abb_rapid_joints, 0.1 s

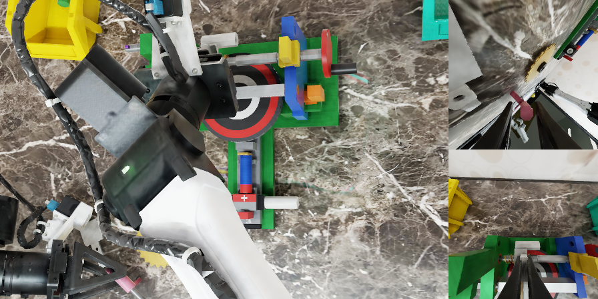R joints 44 126 111 -41 26 33, 450 24 133, 67 3 -74, 4 -100 0, 10. L joints 6 88 31 -49 54 -11, 164 188 40, -6 -82 -57, 46 -53 71, 37. Camera 299 -189 692, 7 32 -95, 3 -95 -32
T_ROB_R: MoveAbsJ [43.6,126.1,111.0,-41.1,26.0,33.3], vmax, fine, tool0;
T_ROB_R: g_MoveTo 9.6;
T_ROB_L: MoveAbsJ [5.7,88.3,31.3,-49.4,54.1,-10.8], vmax, fine, tool0;
T_ROB_L: g_MoveTo 36.5;

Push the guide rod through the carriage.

T_ROB_R: MoveAbsJ [43.7,126.5,111.5,-40.2,26.9,33.5], vmax, fine, tool0;
T_ROB_R: g_MoveTo 0.0;
T_ROB_L: MoveAbsJ [5.4,88.3,31.4,-48.7,54.3,-10.8], vmax, fine, tool0;
T_ROB_L: g_MoveTo 37.0;
